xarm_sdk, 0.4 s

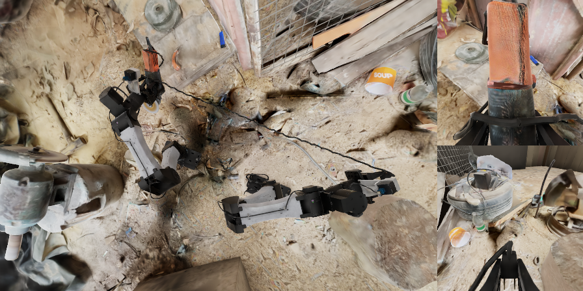R 207 -507 325, 63 -73 -27, -75 -66 0, 21. L 268 370 262, 89 -6 -46, -3 -100 9, 52. Camera 158 -122 1091, -5 17 -98, 34 -92 -18
right.set_servo_cartesian([207.1, -506.6, 324.9, -179.5, -74.5, -49.5])
right.set_gripper_position(189)
left.set_servo_cartesian([268.0, 369.5, 261.7, 169.4, -62.3, 7.8])
left.set_gripper_position(468)

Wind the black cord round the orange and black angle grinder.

right.set_servo_cartesian([198.2, -544.4, 335.6, -179.8, -77.1, -57.8])
right.set_gripper_position(0)
left.set_servo_cartesian([267.6, 383.4, 265.3, 176.8, -63.3, 1.4])
left.set_gripper_position(94)
